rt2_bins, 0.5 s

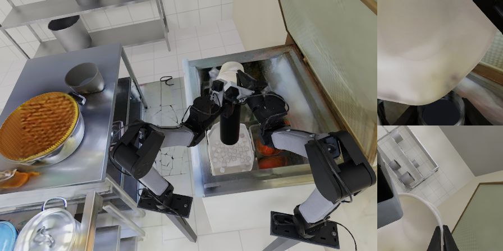R 397 12 488, 78 55 31, 12 -60 79, 4. L 397 43 382, 88 -47 -7, -47 -88 6, 51. Camera -203 -19 1044, 53 24 -81, 21 -97 -14

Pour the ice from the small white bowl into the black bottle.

0 125 128 127 128 121 127 255 128 127 127 128 129 127 171
